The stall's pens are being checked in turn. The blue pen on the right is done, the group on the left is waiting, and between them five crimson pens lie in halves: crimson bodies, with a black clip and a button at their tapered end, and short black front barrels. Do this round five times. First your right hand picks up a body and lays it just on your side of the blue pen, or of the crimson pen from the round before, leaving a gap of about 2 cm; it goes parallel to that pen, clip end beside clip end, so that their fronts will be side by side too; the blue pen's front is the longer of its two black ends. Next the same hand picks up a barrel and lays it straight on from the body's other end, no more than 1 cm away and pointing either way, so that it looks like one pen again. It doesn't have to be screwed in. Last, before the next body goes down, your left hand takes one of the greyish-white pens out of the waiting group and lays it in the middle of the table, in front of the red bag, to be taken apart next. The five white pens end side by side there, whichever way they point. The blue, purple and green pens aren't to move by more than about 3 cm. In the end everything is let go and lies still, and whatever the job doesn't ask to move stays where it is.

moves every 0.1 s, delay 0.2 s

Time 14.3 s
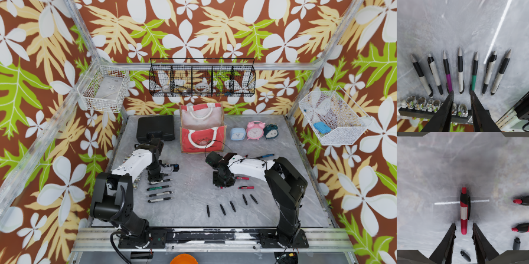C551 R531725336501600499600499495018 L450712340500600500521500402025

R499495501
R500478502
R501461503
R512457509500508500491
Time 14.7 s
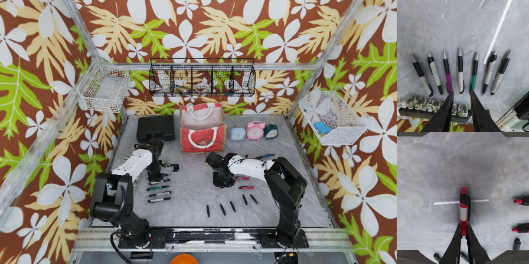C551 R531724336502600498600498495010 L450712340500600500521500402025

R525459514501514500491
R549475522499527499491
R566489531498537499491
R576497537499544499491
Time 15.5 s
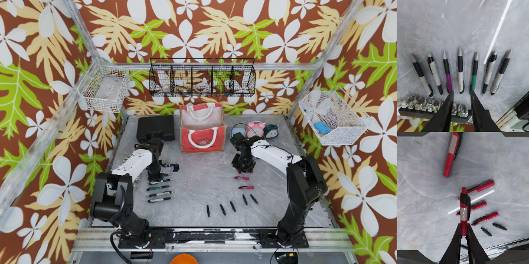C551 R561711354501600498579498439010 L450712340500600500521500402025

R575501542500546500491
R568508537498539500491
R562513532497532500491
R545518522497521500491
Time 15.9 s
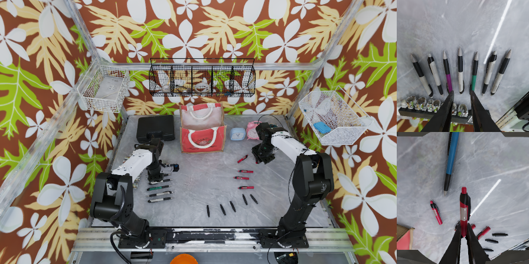C551 R586710368500600500541500409010 L450712340500600500521500402025

R531521515498512500491
R516522507498505500491
R507522507
R504519507
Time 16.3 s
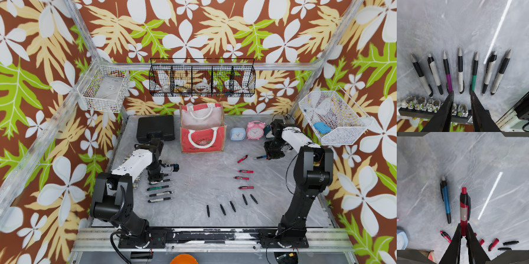C551 R598714373500600498524498403010 L450712340500600500521500402025

R503518505
R503516502
R503514501
R504513501
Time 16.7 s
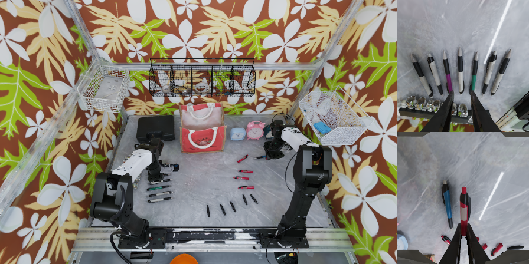C551 R598716374500600499524499403010 L450712340500600500521500402025

R504512500
R503512500
R503512500
R502511499
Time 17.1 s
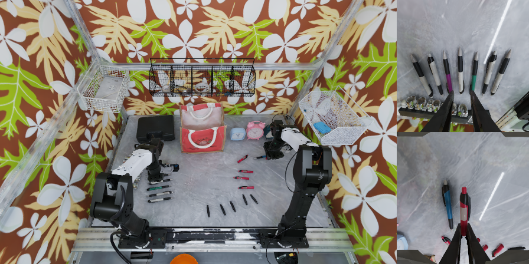C551 R598717375500600500524500403010 L450712340500600500521500402025

R502507499
R502502500
R502499501
R502499501
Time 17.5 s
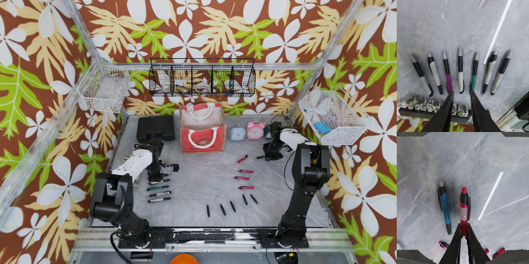C551 R598720374500600498524498403010 L450712340500600500521500402025

hold
hold
hold
hold
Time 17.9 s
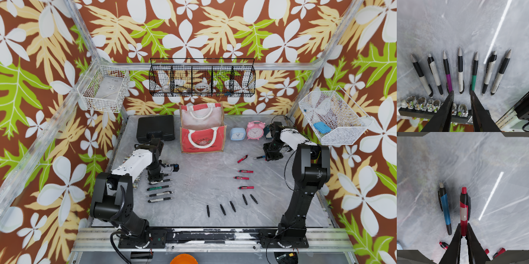C551 R599720375500600498523498403010 L450712340500600500521500402025

R500505502
R500511504500501500491
R500514503
R500514502
R499511500
R499509498
R499507498500501500515
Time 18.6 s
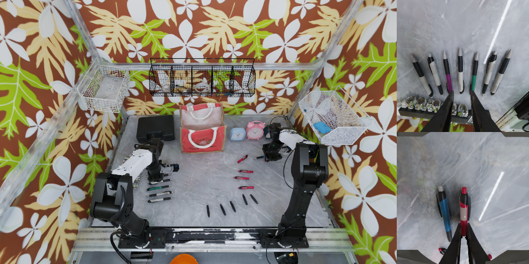C551 R599723375500600498523498403010 L450712340500600500521500402025

R499506498500501500515
R499497499500501500512
R499490498
R499475497500500500500
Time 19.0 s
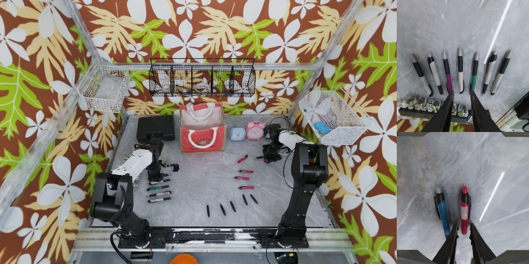C551 R599725375500600498523498403023 L450712340500600500521500402025

R498461496500499500500
R491456489501490500500
R485455480502482500500
R472466461501467500500
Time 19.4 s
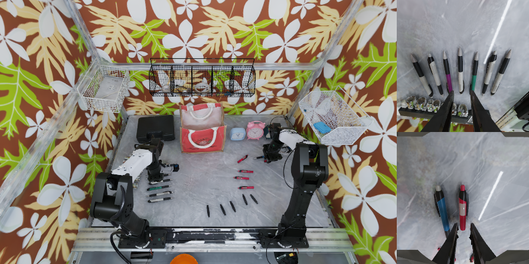C551 R599720375500600497524497403023 L450712340500600500521500402025

R460479446499454500500
R452490436498443500500
R452492438500438500500
R454492442503436501505
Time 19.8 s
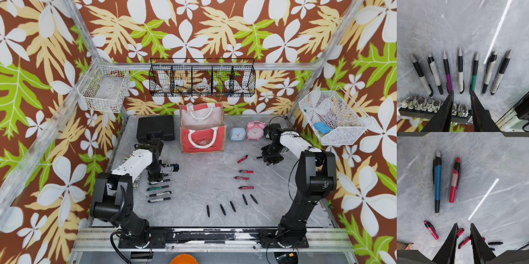C551 R589713359500600495557496418023 L450712340500600500521500402025

R454491445504435502505
R454493445505436502505
R454494444504438502500
R458498448503448501500
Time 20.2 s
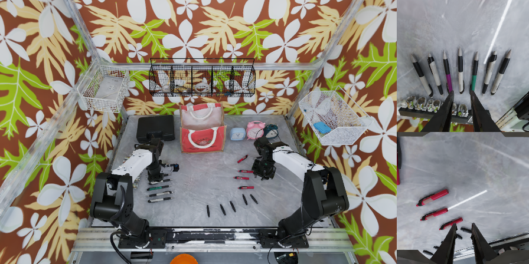C551 R574712338501600495595497469028 L450712340500600500521500402025

R463502453503457501500
R475508466502473501500
R483512477503484501500
R491513491503493501500
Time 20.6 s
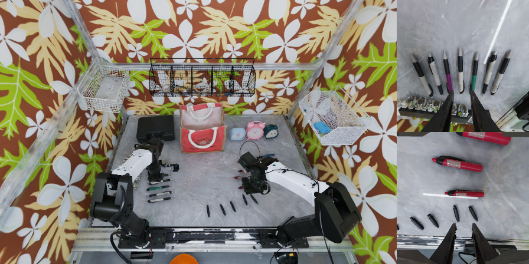C551 R562713320502600496598499519029 L450712340500600500521500402025

R494514499504497502500
R496511503504499502500
R497509503503499501500
R497505502503499501500
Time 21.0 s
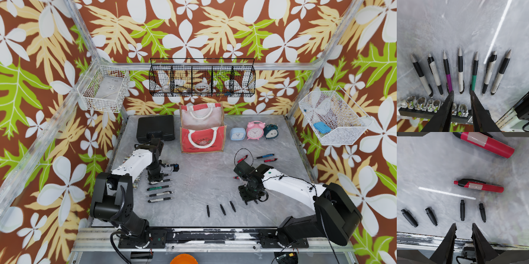C551 R560717317502600496597499524029 L450712340500600500521500402025

R498502502
hold
hold
hold
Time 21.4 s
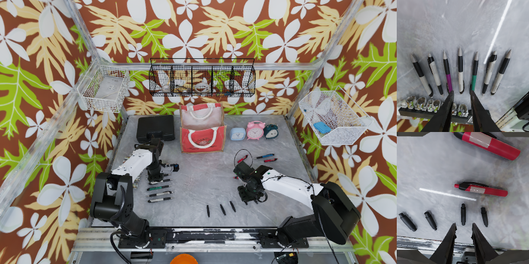C551 R560719318501600497597500524029 L450712340500600500521500402025

hold
hold
hold
hold
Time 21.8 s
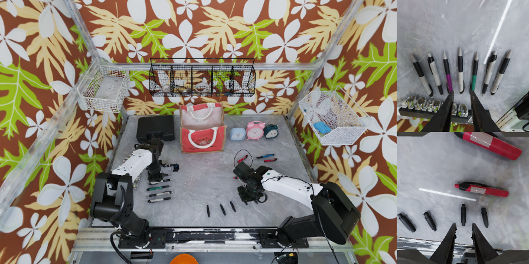C551 R560719318501600498597499524029 L450712340500600500521500402025

hold
hold
hold
hold
